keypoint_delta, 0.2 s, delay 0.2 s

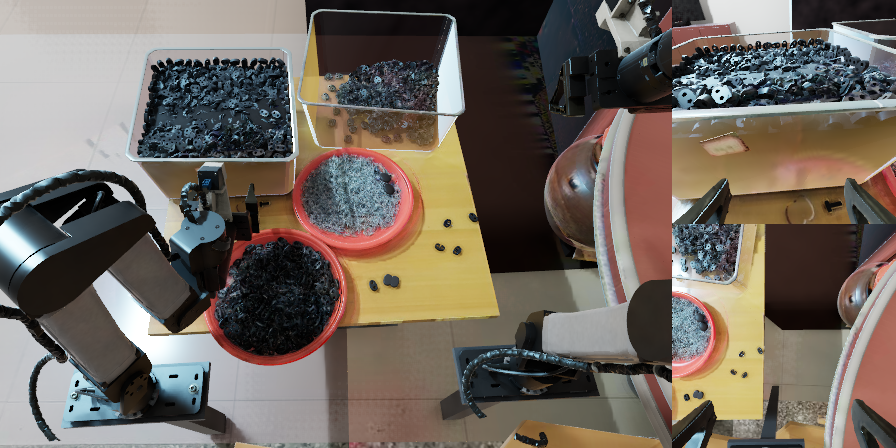R 331 400 411, -2 89 46, 100 -1 6, 93. L -188 623 429, 0 19 98, 100 5 -1, 80. Camera 714, 0 87 50, 100 0 0

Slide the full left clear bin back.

L501485501493471506502479503
